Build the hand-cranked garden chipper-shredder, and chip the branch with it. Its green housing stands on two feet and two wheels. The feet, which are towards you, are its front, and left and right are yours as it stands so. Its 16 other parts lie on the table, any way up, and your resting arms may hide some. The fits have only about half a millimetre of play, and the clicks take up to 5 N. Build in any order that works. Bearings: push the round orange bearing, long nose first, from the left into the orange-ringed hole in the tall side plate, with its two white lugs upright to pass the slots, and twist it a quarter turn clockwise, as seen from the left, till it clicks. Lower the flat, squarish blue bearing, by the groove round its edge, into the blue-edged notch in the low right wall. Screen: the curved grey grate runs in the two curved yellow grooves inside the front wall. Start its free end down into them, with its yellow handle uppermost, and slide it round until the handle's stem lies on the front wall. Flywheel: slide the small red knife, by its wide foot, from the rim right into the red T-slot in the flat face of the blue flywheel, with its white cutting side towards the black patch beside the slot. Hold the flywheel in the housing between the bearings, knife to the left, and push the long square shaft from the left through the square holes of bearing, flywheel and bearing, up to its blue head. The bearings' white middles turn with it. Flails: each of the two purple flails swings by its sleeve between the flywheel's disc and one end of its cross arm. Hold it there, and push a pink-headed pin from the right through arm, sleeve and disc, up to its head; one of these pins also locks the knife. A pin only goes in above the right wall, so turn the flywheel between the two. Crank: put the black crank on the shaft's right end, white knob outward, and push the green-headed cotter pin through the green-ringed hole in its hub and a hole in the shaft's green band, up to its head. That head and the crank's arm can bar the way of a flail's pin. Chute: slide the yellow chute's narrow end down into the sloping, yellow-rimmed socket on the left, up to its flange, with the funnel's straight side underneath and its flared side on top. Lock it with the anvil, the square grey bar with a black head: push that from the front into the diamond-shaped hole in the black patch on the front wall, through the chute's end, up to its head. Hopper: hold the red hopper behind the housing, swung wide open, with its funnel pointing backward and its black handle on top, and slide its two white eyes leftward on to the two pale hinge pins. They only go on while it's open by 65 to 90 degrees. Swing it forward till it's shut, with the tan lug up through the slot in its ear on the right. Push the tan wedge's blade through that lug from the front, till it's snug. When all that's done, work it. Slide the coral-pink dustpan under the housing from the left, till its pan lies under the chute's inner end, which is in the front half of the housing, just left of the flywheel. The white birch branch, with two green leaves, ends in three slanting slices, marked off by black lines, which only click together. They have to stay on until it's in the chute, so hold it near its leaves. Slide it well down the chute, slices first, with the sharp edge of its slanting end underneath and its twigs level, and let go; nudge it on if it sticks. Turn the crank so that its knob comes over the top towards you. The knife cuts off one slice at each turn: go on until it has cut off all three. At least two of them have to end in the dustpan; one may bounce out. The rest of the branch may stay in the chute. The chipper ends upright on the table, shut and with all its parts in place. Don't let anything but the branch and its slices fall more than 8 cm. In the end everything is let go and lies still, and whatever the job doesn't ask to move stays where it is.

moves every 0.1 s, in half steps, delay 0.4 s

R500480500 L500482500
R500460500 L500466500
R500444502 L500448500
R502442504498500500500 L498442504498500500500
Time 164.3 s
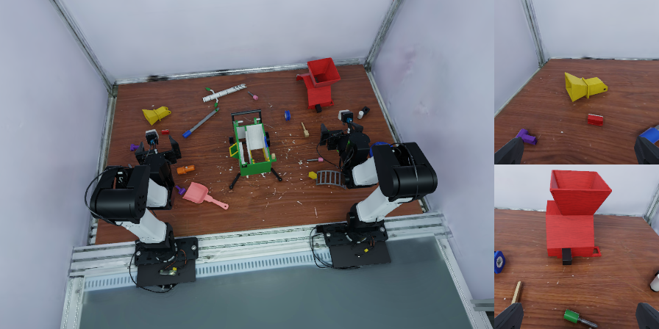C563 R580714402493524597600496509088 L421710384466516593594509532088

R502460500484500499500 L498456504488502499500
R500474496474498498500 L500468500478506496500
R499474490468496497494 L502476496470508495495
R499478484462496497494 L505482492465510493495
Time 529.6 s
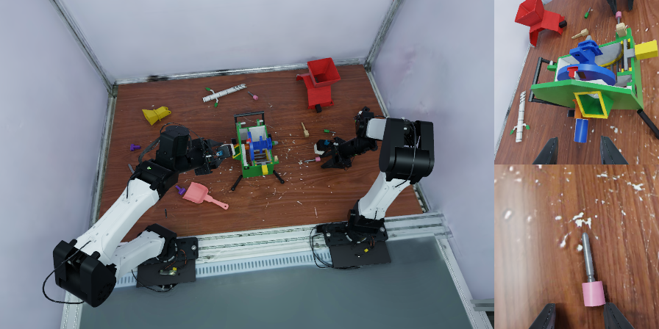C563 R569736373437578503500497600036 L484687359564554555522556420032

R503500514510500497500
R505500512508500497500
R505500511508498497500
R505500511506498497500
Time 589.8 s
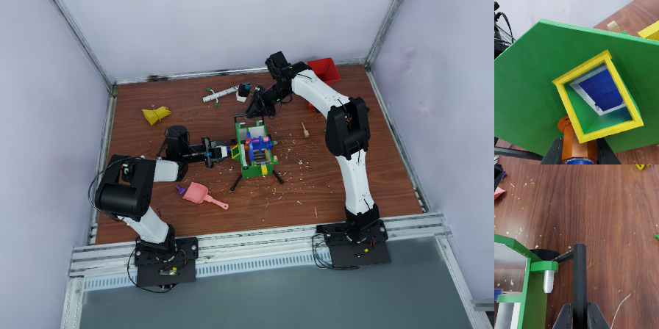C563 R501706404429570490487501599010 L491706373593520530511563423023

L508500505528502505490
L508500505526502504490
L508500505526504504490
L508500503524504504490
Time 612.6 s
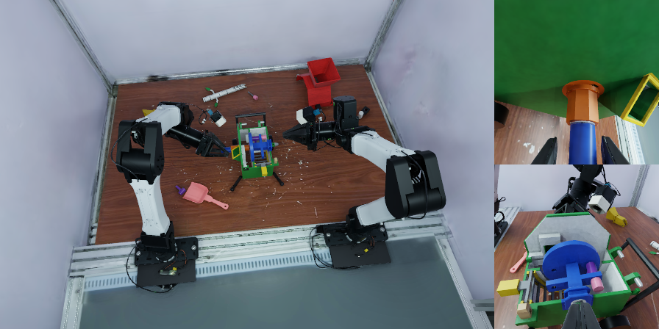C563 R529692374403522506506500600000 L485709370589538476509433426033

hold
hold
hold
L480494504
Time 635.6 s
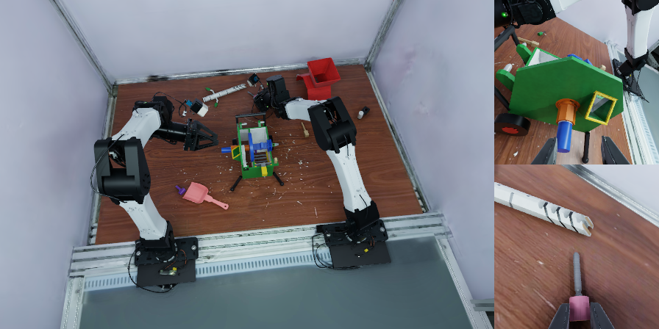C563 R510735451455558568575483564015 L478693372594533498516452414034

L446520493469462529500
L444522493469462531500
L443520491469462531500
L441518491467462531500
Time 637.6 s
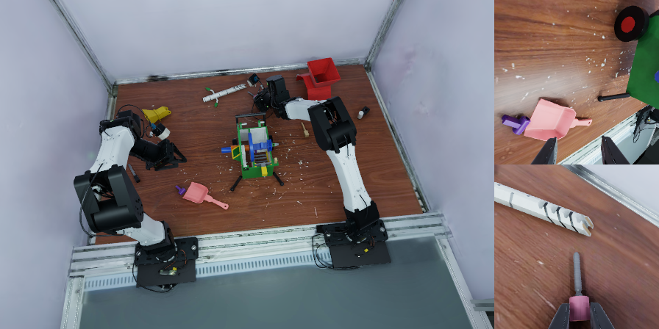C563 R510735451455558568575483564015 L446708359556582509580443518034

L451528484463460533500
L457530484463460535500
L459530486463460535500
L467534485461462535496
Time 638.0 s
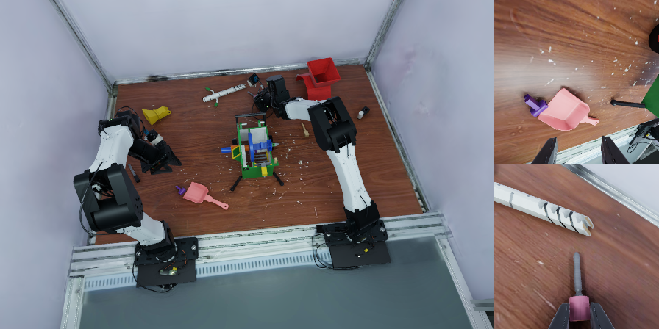C563 R510735451455558568575483564015 L441712356547588502581456540034

L471536485463462533500
L473524490473472528500
L475520490478476526500
L479520492480478524500
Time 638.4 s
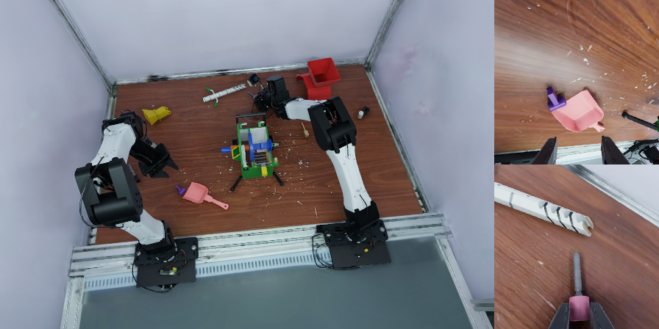C563 R510735451455558568575483564015 L438717354538592492576474560033

L481520492482482522500
L483520492488486521500
L482518494492490517500
L483520492494494518500
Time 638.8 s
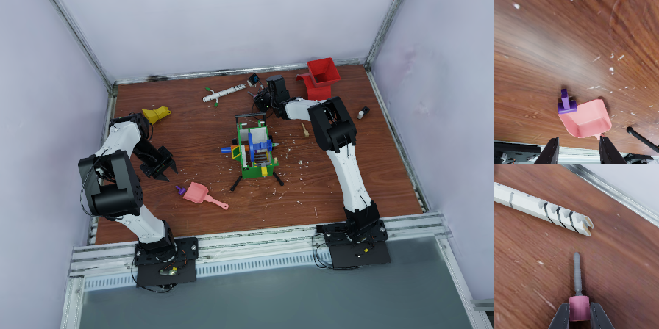C563 R510735451455558568575483564015 L437721352533593485570487570030

L484520495497496516500
L484518495497498516500
L482514496497498514500
L480510498499498514500
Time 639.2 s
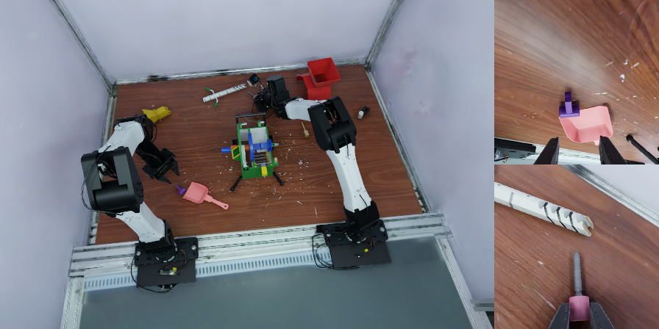C563 R510735451455558568575483564015 L438724351531593481565493575030

L480506498499498514500
L480504496499498514500
L480504496499500514500
L480504496497500514500
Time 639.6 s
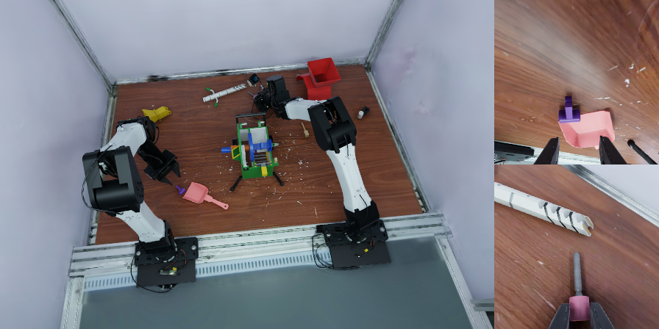C563 R510735451455558568575483564015 L438725351531593481565494576030

L482502496497500512500
L488500497499500508500
L492500497
hold
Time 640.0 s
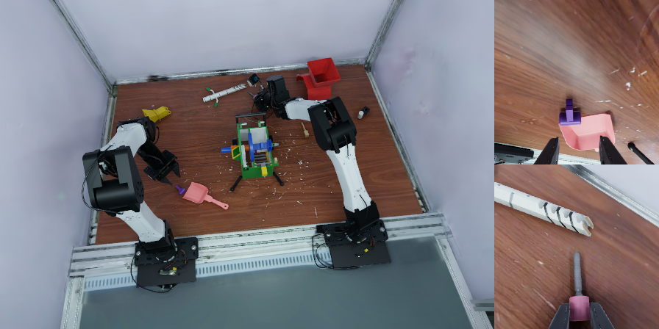C563 R510735451455558568575483564015 L437726351528594481565496576030

hold
hold
hold
L506512497
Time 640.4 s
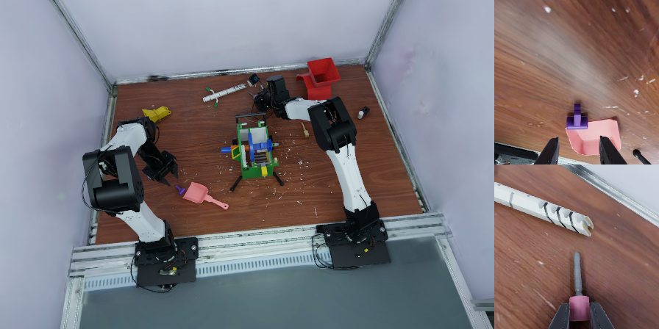C563 R510735451455558568575483564015 L436726351525595480565499576030

L511524493
L511528493
L512526501
L509522507
L509520507
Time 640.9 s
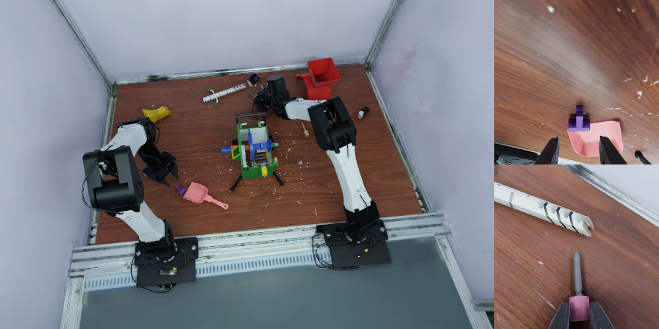C563 R510735451455558568575483564015 L436727350525595479565500576030

L507514507
L507514507
L508516505
L508520501
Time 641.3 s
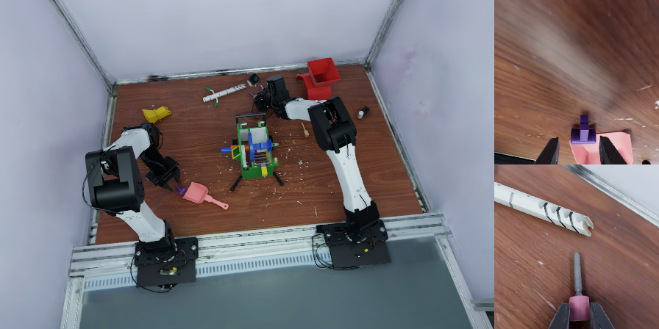C563 R510735451455558568575483564015 L437732348524595479565500576030

L508520501
L506514505
L506510505
L506508503
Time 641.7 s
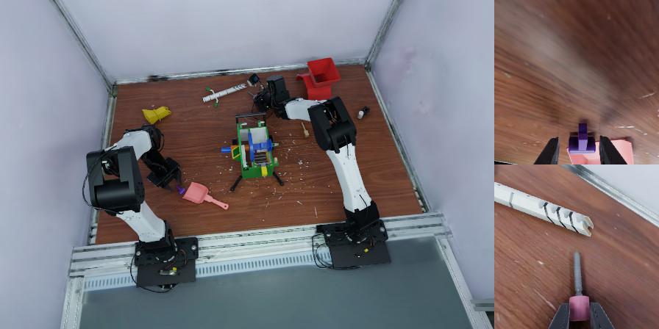C563 R510735451455558568575483564015 L437734348524595480565500576030

L506508503
L506506501
L506506501
L504504500
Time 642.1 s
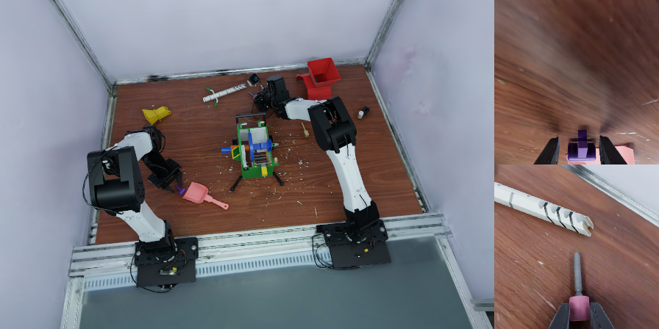C563 R510735451455558568575483564015 L438735348524595481565499576030

L504502500
hold
L502500502498500498470
L502500500498500498470
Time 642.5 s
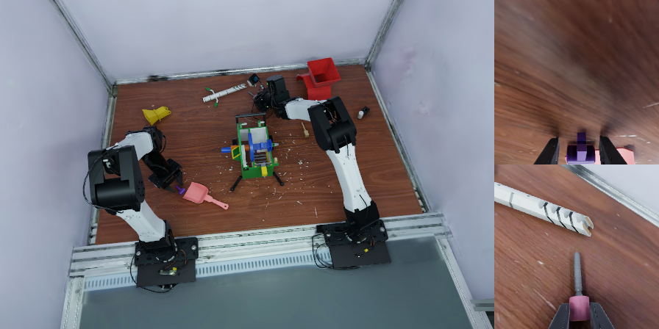C563 R510735451455558568575483564015 L438736348524595480565500576030

L502500500498500498489
L500498502500500500495
L500498502500500500495
L500498502500500500495
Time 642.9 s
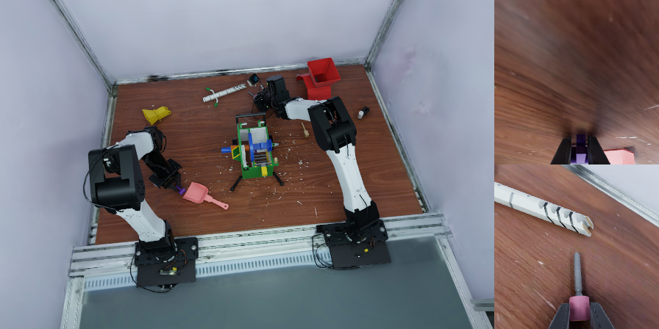C563 R510735451455558568575483564015 L438736348524595480565500576006

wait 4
R504478500 L500476500
R506454501 L500454500
R511428493498492502490 L500446500506502503495
R509400485496484504490 L502446496513504507495
R511386485497480506490 L503456492515506507495
R521362470501474508490 L511444493523510514495
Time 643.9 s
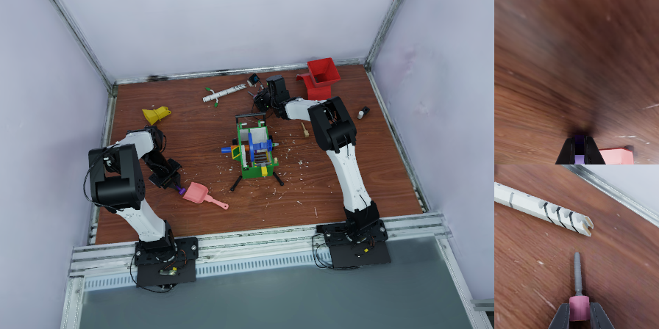C563 R510735451455558568575483564015 L438734349525595479565500576006

R528350452501468510490 L519434494530512519495
R537354425501464512490 L535416495538516526495
R543366407499460512490 L543410496542514528495
R541398403497462510490 L542420498538510526495
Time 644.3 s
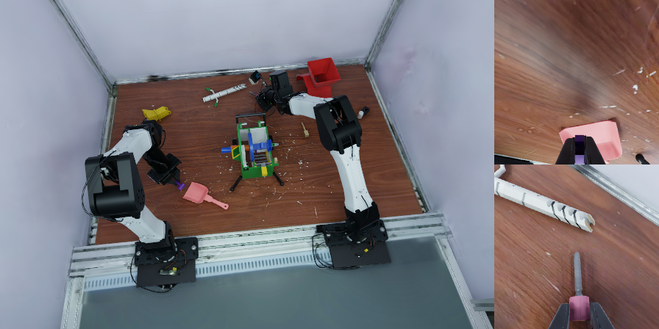C563 R513727448451562561571487569015 L440727350523596486567495574006

R534422409497466510490 L539426508534504523495
R530440412497468508490 L533432513534500523495
R530448412497470508490 L537432517534498521495
R532444413499472508490 L539430518536498521495
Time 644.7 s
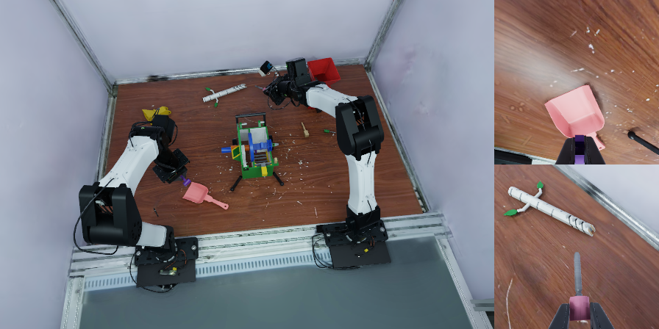C563 R521709437440560553561491579015 L450713349513599504577487562006

R534440413501472510490 L542428520538498520495
R532444411501472510490 L544428522540498520495
R530450410501472510490 L546430524540498520495
R530458408501472510490 L546432526540496520495
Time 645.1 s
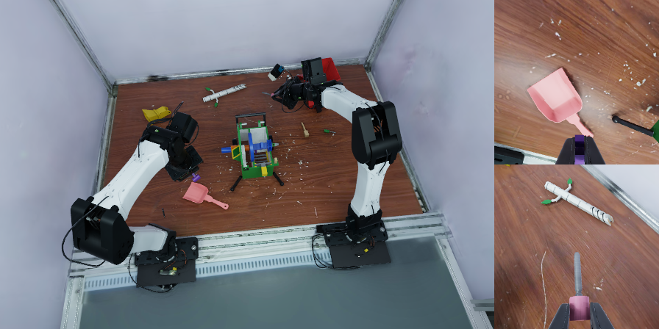C563 R527705424434562542551496586015 L459704349505599516583487554006

R518464431501476508490 L524454526531492515495
R518468429501476508490 L524456526533492515495
R519472421501474510490 L530452527535496517495
R527478406497474510490 L552442529539502518495
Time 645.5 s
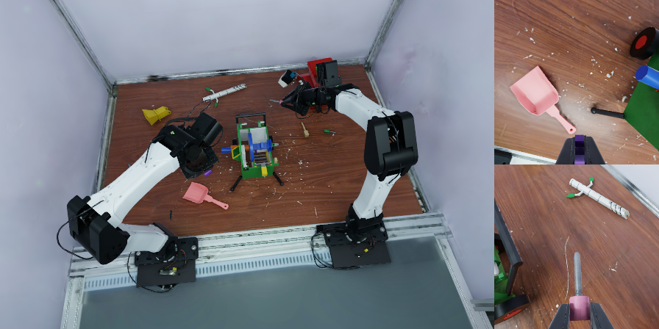C563 R534700411428561535543499590015 L471694350500595532587485546006

R525478400497472512490 L559440531543504518495
R519478397499468512490 L557442535545502518495
R513484405499470512490 L547446532543500516495
R504488408497470512490 L551446537547500518495
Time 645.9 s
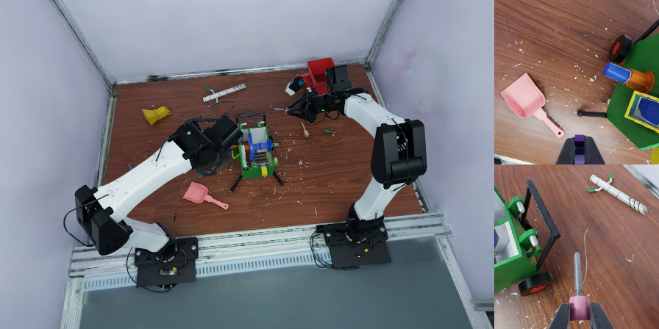C563 R539700401425560527535501594015 L479689351495590543590486541006

R500490410497470514490 L555446537551502519495
R497488427497474512490 L543454534545502516495
R486488430497474514490 L545458536549504516495
R476488434497472514490 L548458543553506517495
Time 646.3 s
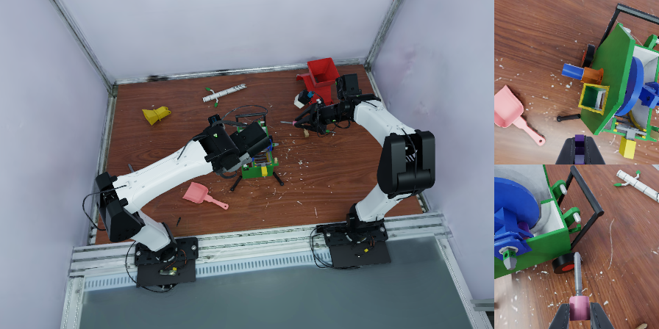C563 R542700390422559518525503597015 L490683353492583555593487534006

R462488436495470514490 L558464547559510517495
R451486441495470516490 L560472548560514520495
R442482455495474514490 L544484550560514520495
R443484467495480514490 L530496549558512521495
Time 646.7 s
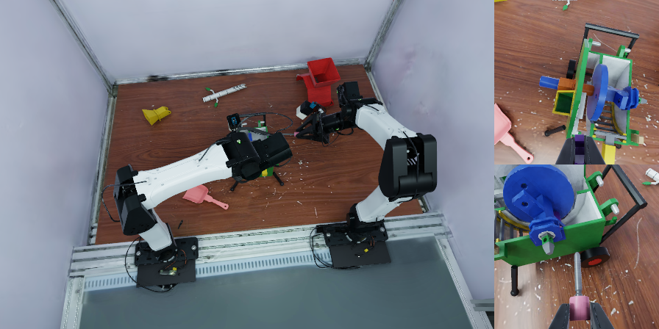C563 R542703380419558507513507599015 L500680356488571570596491526006

R458486480493488511490 L518490540547506514495
R463484489495494512490 L513478533542504506495
R463484493493498509490 L507470529536502501495
R459484492495496510490 L500478524530500501495
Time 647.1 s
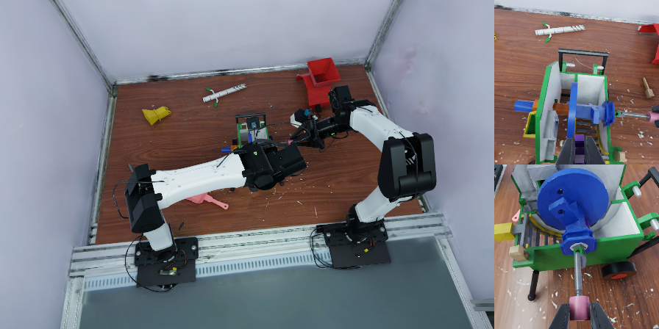C563 R535703373417556495499507600015 L508683361489553584599498515006

R461482490499494512490 L496474522524498498495
R467480491501494512490 L494470520521496494495
R471480489499494512490 L490474517519494494495
R473478490499492512490 L486480519517494493495
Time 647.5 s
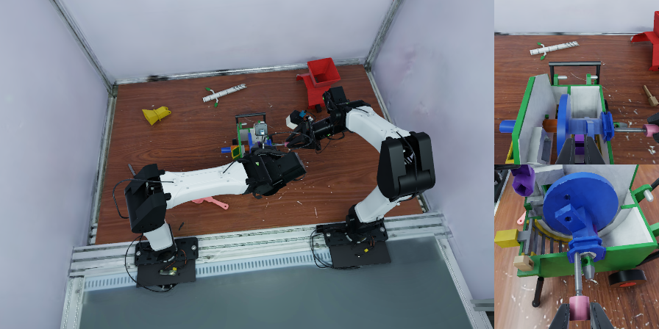C563 R533703373418557495500510600015 L510687364490543590600503509006

R473478490501492512490 L484484519514492495495
R473478490501492512490 L484482521514492495495
R473478490501492512490 L486478517515492493495
R473478490501492512490 L485478515514492495495
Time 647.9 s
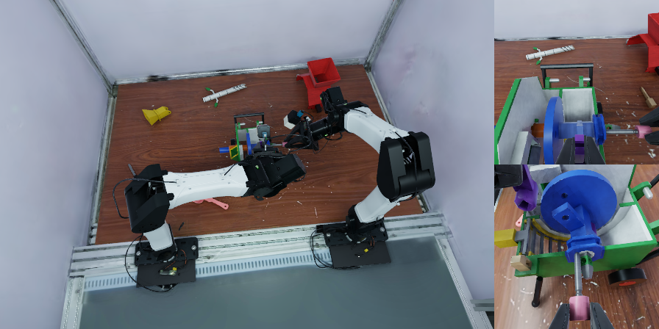C563 R533704373418557495501510599015 L511688365492540591600502508006

R473478490501492512490 L485478513512492497495
R473478490501492512490 L483476511512492497495
R473478490501492512490 L483476511512492497495
R473478490503492512490 L483476511512492497495
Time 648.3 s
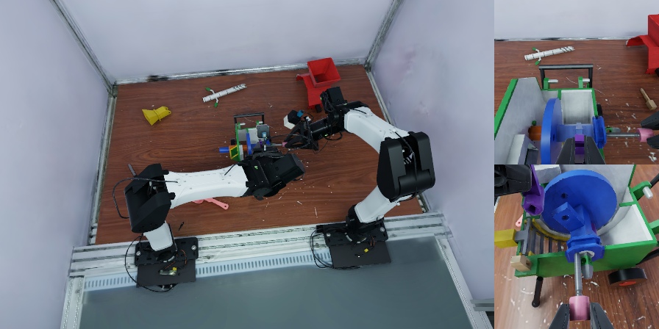C563 R533704373418557495501511599015 L511688366492540592600501508006

R473478490503492512490 L485478511510494497495
R473478490503492512490 L489480507508496497495
R473476490503492512490 L494484503506498497495
R473476490503490512490 L498490500
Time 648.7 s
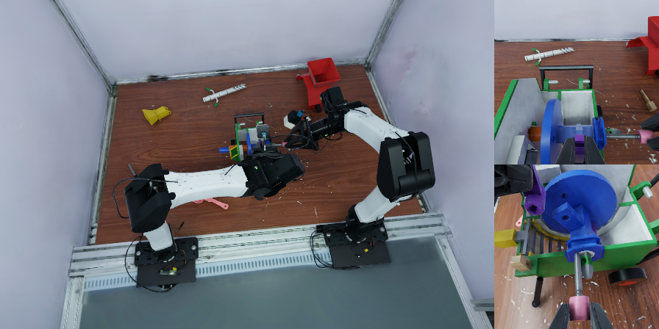C563 R533704373418557495501511599015 L511688366492538592600501509006

R473476490503490512490
R473476490503490512490
R473476490503490512490 L502504498
R473476490503490512490
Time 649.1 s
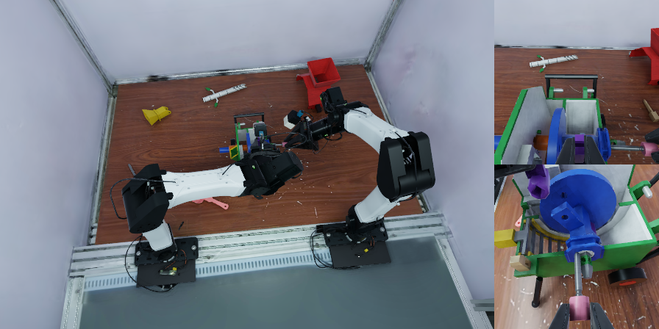C563 R533704373418556495501511599015 L509685368490534593599499511006

R473476490503490512490
R473476490503490512490
R473476490503490512490
R473476490503490512490
R473476490503490512490
R485480493501494510490
R496486498501496508490
R508490499501496506490
R518494502500498504490
R512486497501494508490
R507474493503490512490
R497464488505486516490 L496504498
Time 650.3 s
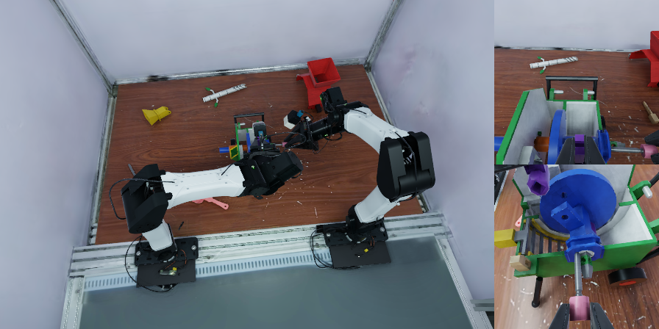C563 R533704373418557495501510599015 L509685368490534594599499511006

R493458487506486519490 L495508493502504500495
R495462491505490516490 L491508493504504500495
R495468493501492514490 L491504493506504497495
R486472495499494512490 L500490498507502493495
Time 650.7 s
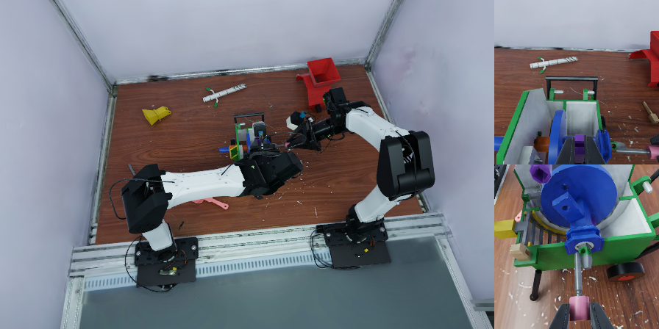C563 R535704373417556494498508600015 L509685368490534594599499511006

R476474494499496510490 L504484500507502493495
R470476493497496510490 L506482501507502493495
R466476495497498510490 L504486500505500494495
R474478494497498510490 L504486500505500494495
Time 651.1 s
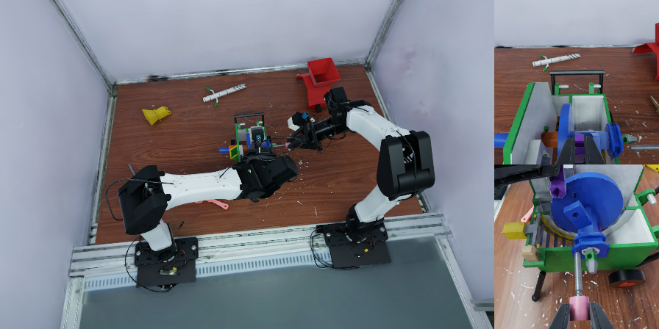C563 R535702372416554493494505600015 L507689367490533594599502510006

R476480494497500508490 L504488500
R478482494497500508490 L504488500
R481482492497500508490 L502490500
R480482494497500506490 L500492500
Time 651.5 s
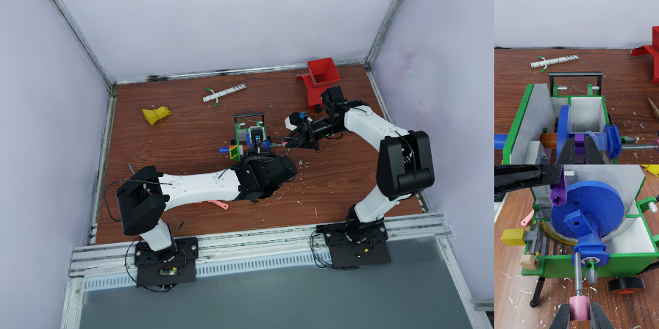C563 R531702372416553492493504600015 L507688367491533594600500509006

R478482494497500506490 L498496500
R480482494
R486482495
R492484495
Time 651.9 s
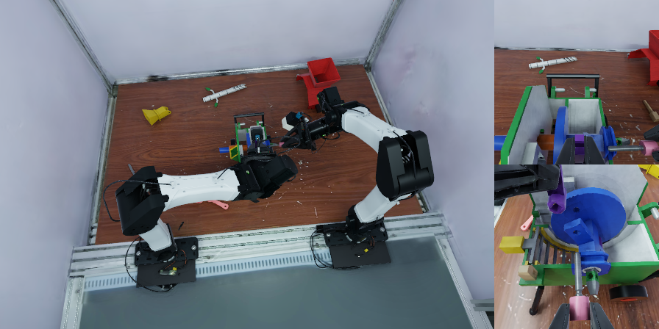C563 R529702372415552491493505600015 L508687367492532595600498509006

R495484493
R495484493
R495484493
R497486494
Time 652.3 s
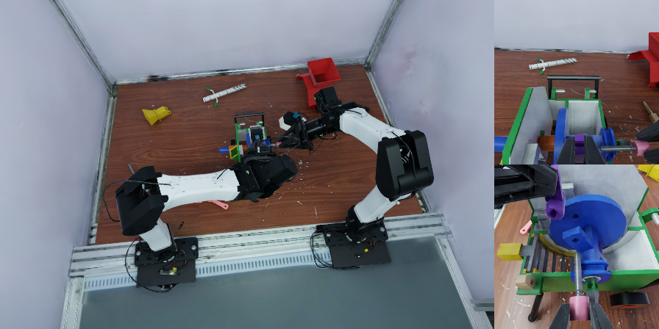C563 R527702372415552492493505600014 L508686367492531595600498509006

R497486494
R498488496
R498492496
R498496498
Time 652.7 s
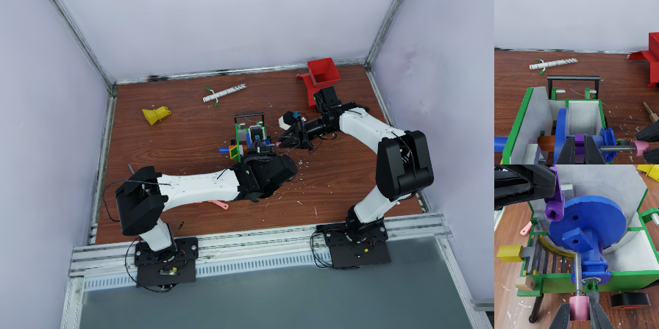C563 R527701372415551492494506600014 L508686367492531595600498510006

R498496498
hold
hold
hold
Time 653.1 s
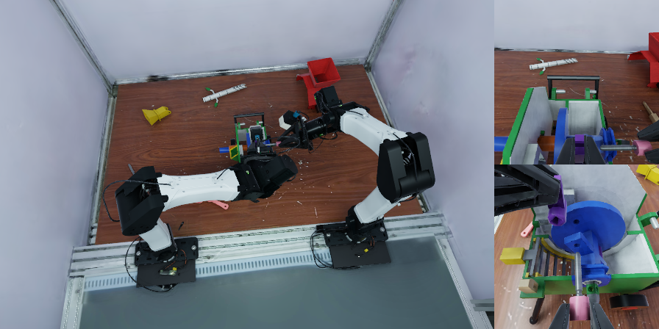C563 R527700371414551492494505600014 L507686367492531595600498510006

hold
hold
hold
R498500502504500500490
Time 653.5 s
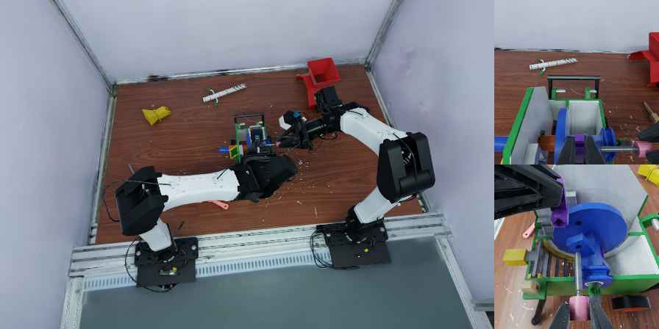C563 R527700371414550491493506600014 L507686367492531595600498510006

R498500504506498501490
R496500504
R496500504
R496500504
R496500504
R496500504
R496500504
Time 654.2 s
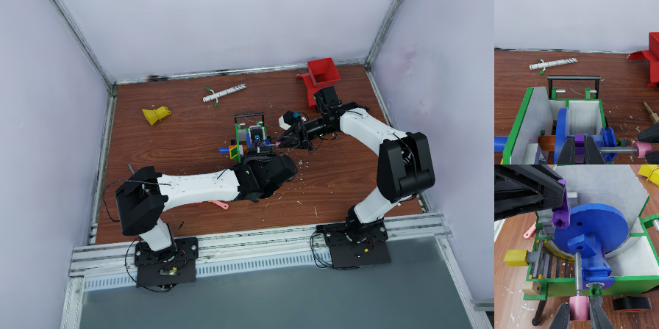C563 R526700371414550491492506600014 L507686367492531595600498510006

R498500504
R498502504
R500502504
R500502504
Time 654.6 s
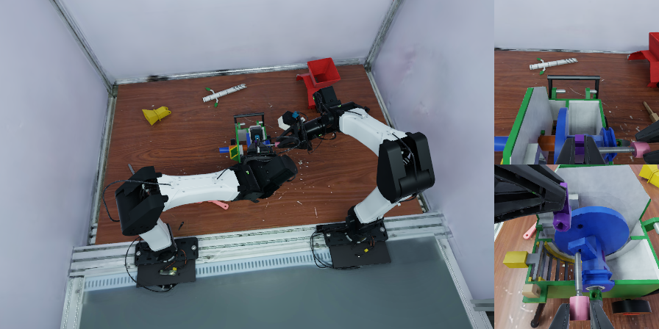C563 R526700371414550490492505600014 L507686367492531595600498510006

hold
hold
hold
hold
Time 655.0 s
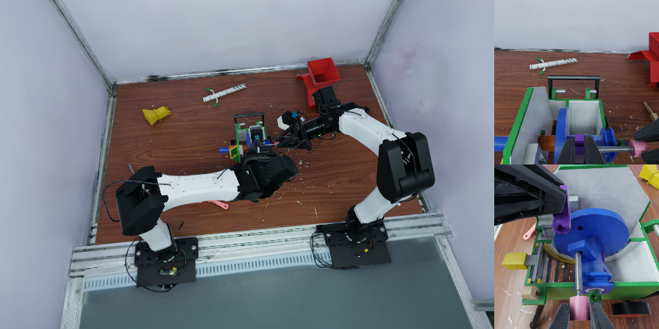C563 R525700371414550491492504600014 L507686367492531595600498510006

R502504500
R502504500
R502504498
hold
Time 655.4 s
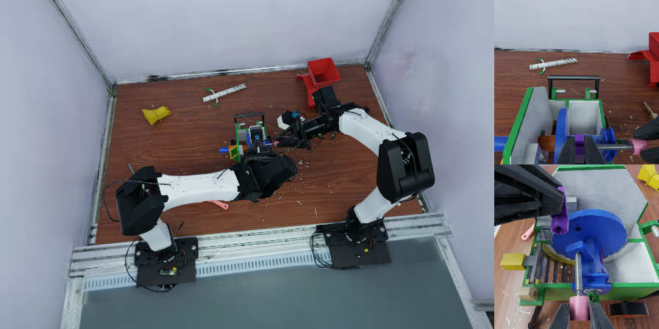C563 R525699371414550491492504600014 L507686367492531595600498510006

hold
R502504498
R502504498498500498490
hold
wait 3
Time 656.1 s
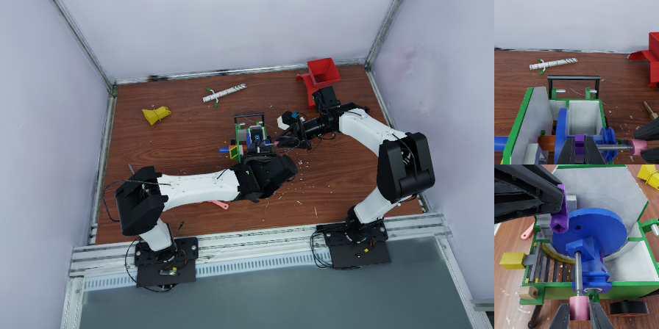C563 R525700371414550492492504600014 L507686367492531595600498510006

hold
hold
hold
hold
hold
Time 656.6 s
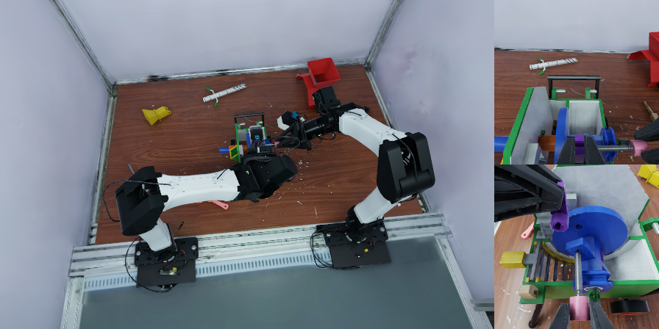C563 R526700371414551491492504600014 L507686367492531595600498510006

hold
hold
hold
hold
